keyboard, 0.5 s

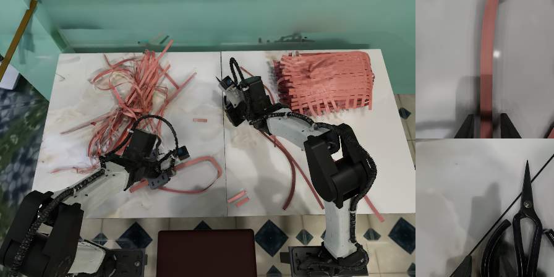R 74 870 455, -44 75 49, 75 0 66, 27. L -114 871 235, 45 87 19, 40 0 -92, 26. Camera 888, 0 93 36, 100 0 0

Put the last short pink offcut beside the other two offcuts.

R> a1 r24 w1 L> d3 r60 w7 e5 z2
